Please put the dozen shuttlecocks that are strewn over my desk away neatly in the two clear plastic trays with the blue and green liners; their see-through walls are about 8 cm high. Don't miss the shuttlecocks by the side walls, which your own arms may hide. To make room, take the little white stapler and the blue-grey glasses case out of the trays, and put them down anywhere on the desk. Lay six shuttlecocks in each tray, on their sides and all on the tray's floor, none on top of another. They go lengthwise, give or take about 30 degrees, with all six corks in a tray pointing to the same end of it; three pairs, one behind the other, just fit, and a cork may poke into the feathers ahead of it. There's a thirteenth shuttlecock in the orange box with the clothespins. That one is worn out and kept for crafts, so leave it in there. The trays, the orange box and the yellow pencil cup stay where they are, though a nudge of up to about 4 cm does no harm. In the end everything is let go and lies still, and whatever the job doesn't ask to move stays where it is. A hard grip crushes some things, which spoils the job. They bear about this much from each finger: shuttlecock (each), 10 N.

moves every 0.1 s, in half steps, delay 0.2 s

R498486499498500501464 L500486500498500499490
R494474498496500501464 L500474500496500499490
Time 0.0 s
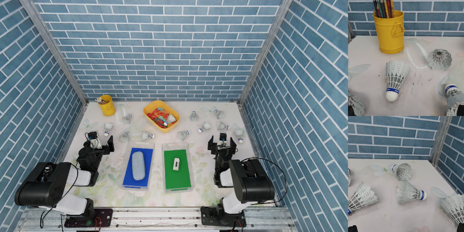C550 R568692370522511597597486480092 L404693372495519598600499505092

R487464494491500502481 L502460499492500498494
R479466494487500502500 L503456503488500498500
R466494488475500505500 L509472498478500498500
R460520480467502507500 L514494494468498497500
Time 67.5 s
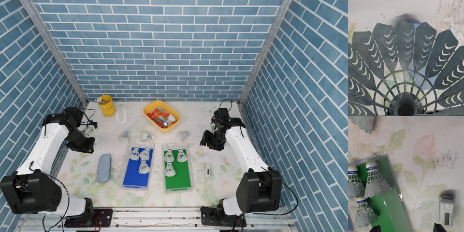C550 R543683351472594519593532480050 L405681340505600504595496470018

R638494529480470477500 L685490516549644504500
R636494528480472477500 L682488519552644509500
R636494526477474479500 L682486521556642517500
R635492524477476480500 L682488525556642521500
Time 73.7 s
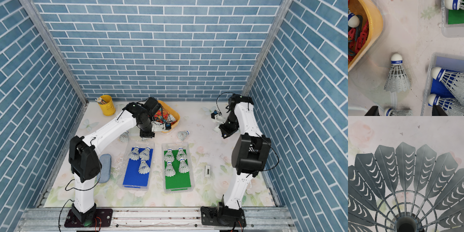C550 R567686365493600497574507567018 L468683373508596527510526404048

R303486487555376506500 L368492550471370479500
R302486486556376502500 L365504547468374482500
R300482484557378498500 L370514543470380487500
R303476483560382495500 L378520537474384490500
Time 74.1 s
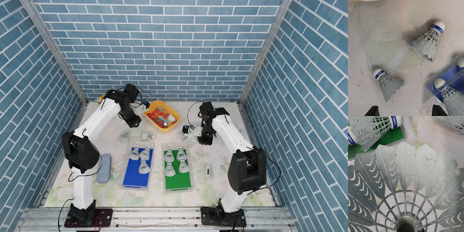C550 R535688359488599510516492598018 L445680386505598521571511431048

R307472484561388493500 L421552512477402493500
R308470484562394489500 L462578493478420496500
R308470486558404486500 L489580482484442497500
R303476487555412483500 L506558493496458499500
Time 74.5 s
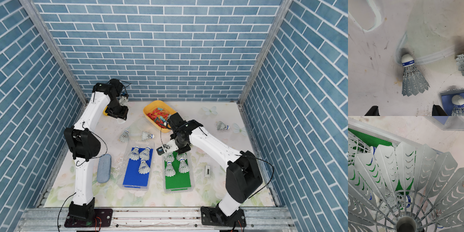C550 R501688352480595522452471583018 L425687394501599512598501479048

R304478491552424486500 L510518509509474498500
R309478489550432488500 L511488514513484500500
R351488497540452491500 L509468513513492500500
R387498502531466495500 L508466507510496501500
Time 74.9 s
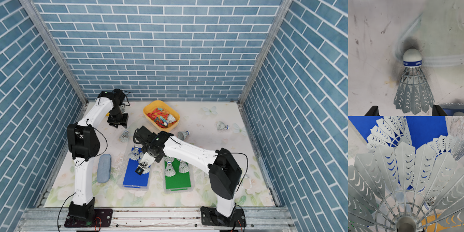C550 R469689344475592531417463541018 L424701391500600503600500499048

R442494512521484498500 L506466502508498500500
R472484517514494502500 L506466502508498500500
R486474519511500505500 L506466502508498502500
R487472517508502507500 L502470501508500502500
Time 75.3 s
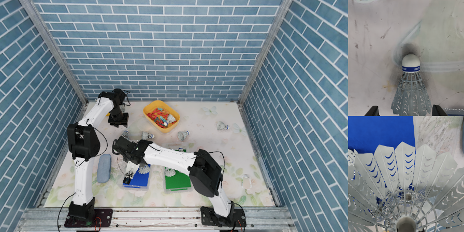C550 R452692341473589536408465519018 L425701392500600505600500502048

R487474517508502509500 L500478500
R487476515506502508500 L495492496
R488480511504502507500 L495504496
R491484508 L495508496
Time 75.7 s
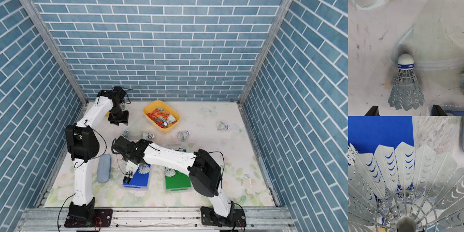C550 R451691342473588539408464517018 L426696393501600509600499502048

R494492505 L497508497
L496508499
L498508499
L498508499
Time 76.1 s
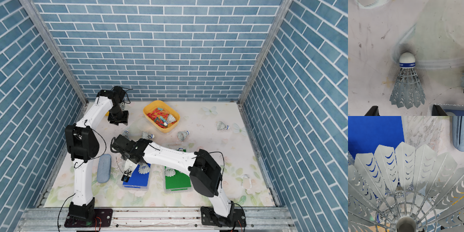C550 R450689343471587540409462517018 L426696393500600509600500502048

L498508499
L498508499
L500508500
L500506500
R502516509 L501524504
R500532515 L499542510
R496564526 L499576518498498499500
R493598529 L501606525
R491610529497498495500 L502614528498498499495
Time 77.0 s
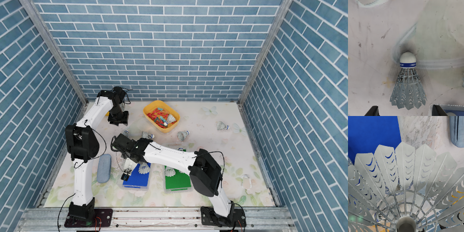C550 R449689345469586541410460518018 L426697393500600508600500502048

R488600526 L504608528500498500495
R487570517 L505580526504498499495
R486548512 L503560524505498497495
R491530503 L503538518504498499495
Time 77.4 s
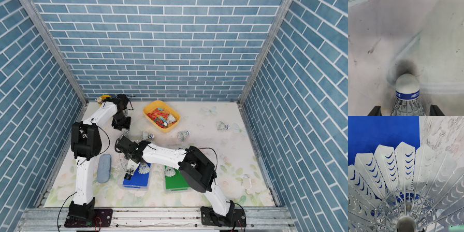C550 R449704351473587541409463519018 L426713394499600505600500502043

R495524496 L502526513502498499495
R500522492497494497500 L501522504501498498495
R505522491497496497500 L499520502500498500495
R505524491495496496500 L500520500498498499495
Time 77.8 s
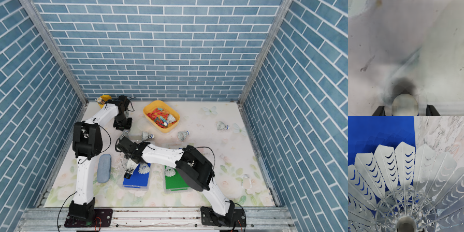C550 R447706353471585543410460518018 L426716397500600508600500502036

R505524489495496496500 L500518500498498499495
R505518491497496497500 L500516500498500499495
R504514495 L501514498498500499495
R501506496499498498521 L501508498498500499495
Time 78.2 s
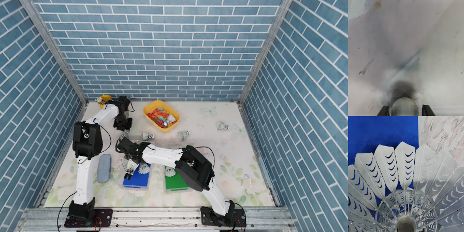C550 R447708352471586542410461518018 L426717397500600508600500502029

R497502497500500500521 L500504500500500500495
R499484498500500500511 L500500500500500500495
R499464498 L500500500500500500495
R499428498
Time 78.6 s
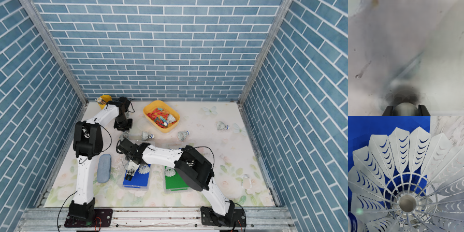C550 R448709351471587541409462517038 L426719397500600507600500502022

R496392499499502502500
R513350504490530514510 L501486498
R538326505478556525510 L501472498
R603362518465588533505 L500442500
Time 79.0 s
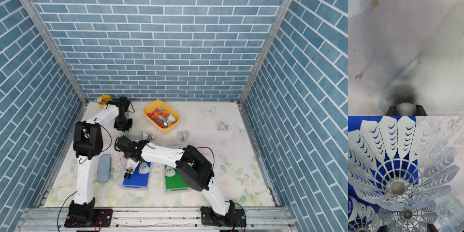C550 R447703352472587540409462518040 L426719397500600507600500502018

R657400533457608537500 L502412501
R692450541452626540500 L502376501
R692482541449634543500 L500356492502500501500
R671494535452640548500 L499342481506500500500
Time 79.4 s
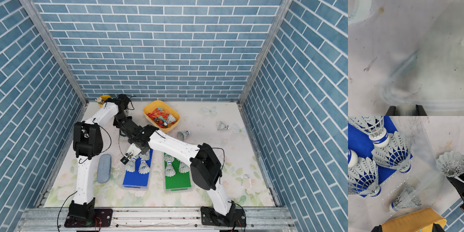C550 R461685359474588539431455556048 L427712398500600509600500502018

R653492531455644551500 L497344468509500498500
R641478532462648551500 L506378437
R637472531465650548500 L519394416496500501500
R636470528468652545500 L527420404498500501500
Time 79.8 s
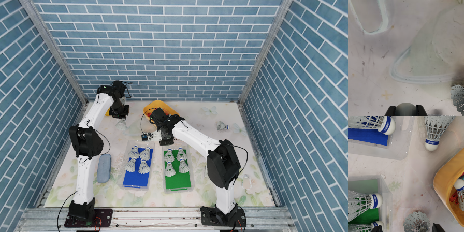C550 R492689367484593532495467594048 L427689400502599517600498503018

R634470526468654543500 L536436400504500501500
R634468526473656540500 L543452392513500500500
R633464531478656537500 L550454402526498497500
R631468535482656532500 L559460401535498496500
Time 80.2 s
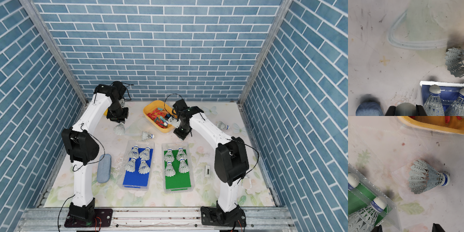C550 R516689374490596527568487572048 L430682384500600509600500503018

R633478538481658530500 L566462399539496495500
R637490537479658527500 L571470390540496493500
R642494536480660525500 L571474388540494493500
R650490537484660520500 L568478385538492493500
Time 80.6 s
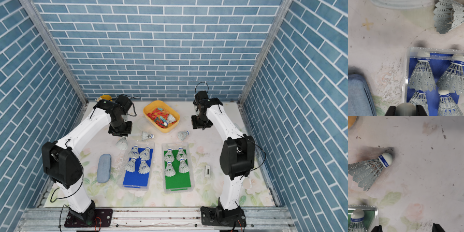C550 R539686382496597525600504502048 L439682362500599516600500500018

R654486538487660517500 L566482384536488492500
R647488532490644514500 L558500396532486491500
R639490523489630509500 L548518410530484490500
R627508515494620507500 L525532453524482490500
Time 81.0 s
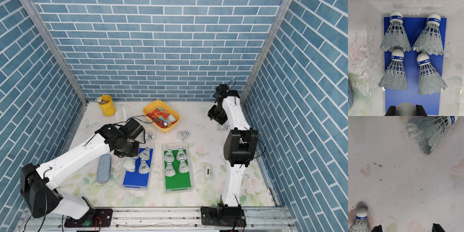C550 R564686393502598520571513430048 L452682339501596528600500496018

R619524513499614504500 L512534489521482492500
R579544494491592502500 L504510516518484489500
R544552492487570500500 L505490518517490491500
R516532490490544499500 L507478517515494492500
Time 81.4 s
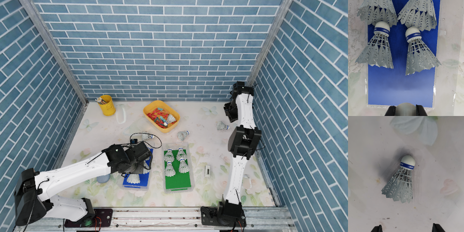C550 R584689399507598517519515403048 L456691327500594533600500499018

R501510490492526498500 L503478511512498493500
R500490492497514495500 L499480510510498495500
R500486492498510493500 L500480508509498497500
R499490489496506493500 L498484506507500496500
